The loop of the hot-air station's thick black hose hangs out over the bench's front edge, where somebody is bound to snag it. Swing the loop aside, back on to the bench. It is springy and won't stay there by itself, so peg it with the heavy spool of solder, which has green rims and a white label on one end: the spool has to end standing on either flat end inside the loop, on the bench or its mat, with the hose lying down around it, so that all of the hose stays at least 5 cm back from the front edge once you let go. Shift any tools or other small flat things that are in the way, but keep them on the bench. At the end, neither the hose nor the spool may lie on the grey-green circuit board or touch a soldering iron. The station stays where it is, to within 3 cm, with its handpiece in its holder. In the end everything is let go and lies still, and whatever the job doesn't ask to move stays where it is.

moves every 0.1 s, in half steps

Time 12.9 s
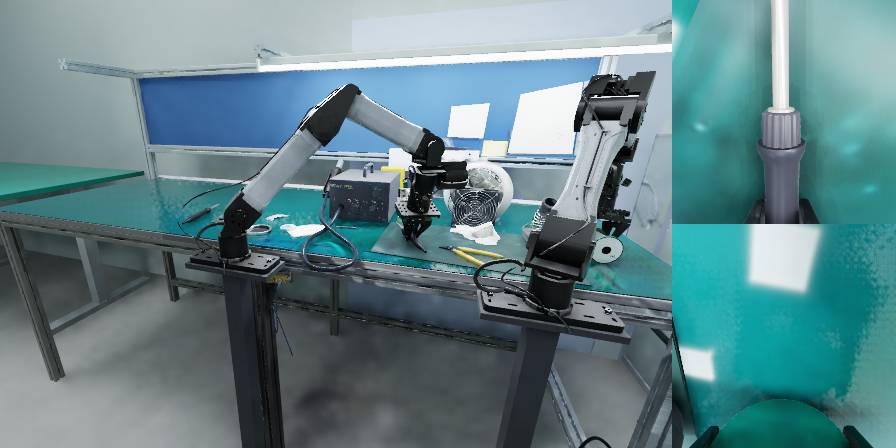C518 R654571431487597479598510483066 L549573452497595531599499514019

R498468489504500502490 L493468487
R492452483507500502490 L490450480
R479430468516500499490 L469432472500494500490
R466412455524502500490 L448422464500490500490
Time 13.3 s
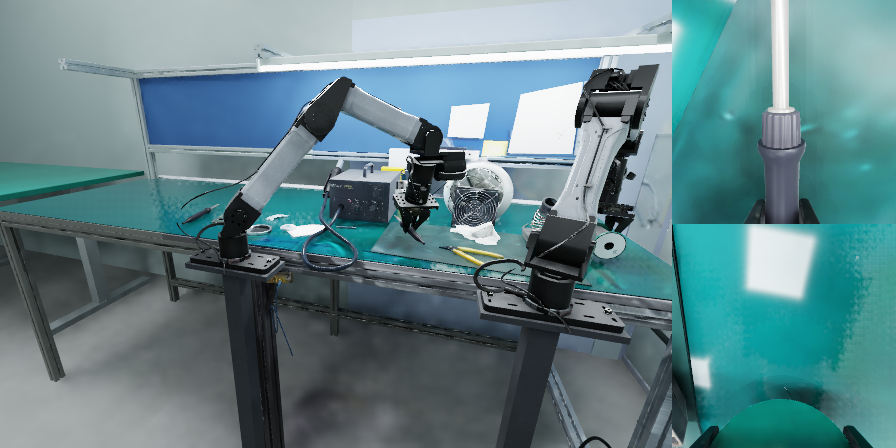C518 R654566430489598484598508483066 L546566451498595532599498515019

R450418446530500500490 L426436467499486501490
R442432452534498499490 L412452475498484504490
R443456465534496499490 L417472487498482504490
R440470479534494499490 L418486499498480504490
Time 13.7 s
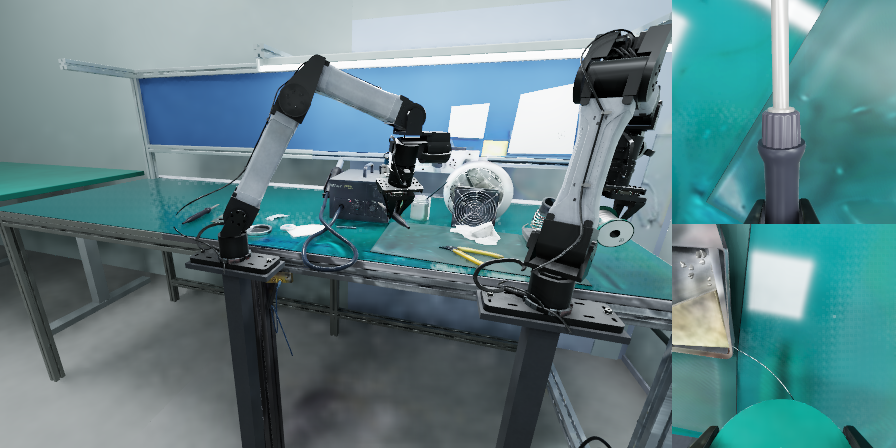C518 R646555421493600497598507482066 L534556447496595531598498520019

R441476492537494496490 L419492509500480503490
R438478495540494493490 L414492522500478503490
R457484504531496496490 L445494518500484500490
R456486514531492496490 L450496522500484497490
